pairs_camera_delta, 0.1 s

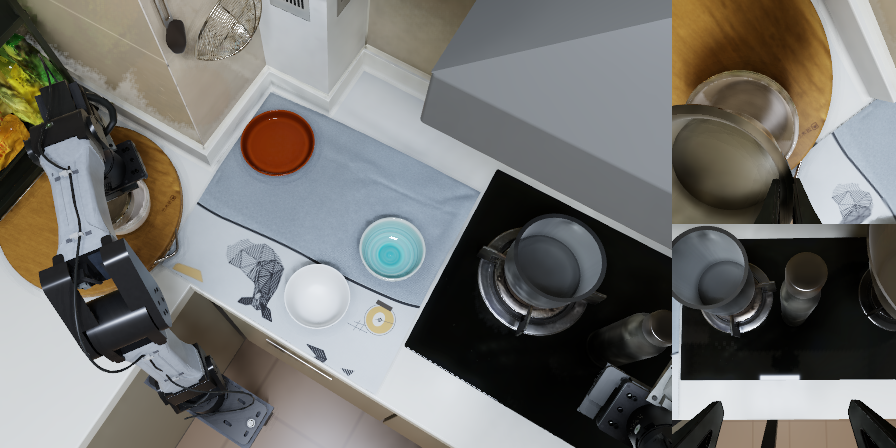R 375 219 755, 25 -10 96, 86 49 -18, 92. L -349 -66 1005, -1 17 99, 90 -42 8, 10. Camera 1055, 0 -34 -94

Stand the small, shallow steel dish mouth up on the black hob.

R: rotation rx=+0.1 ry=+0.0 rz=-0.1 grip=+1 | L: position x=+66 y=+42 z=-16 rotation rx=+1.9 ry=+6.7 rz=+14.5 grip=-10
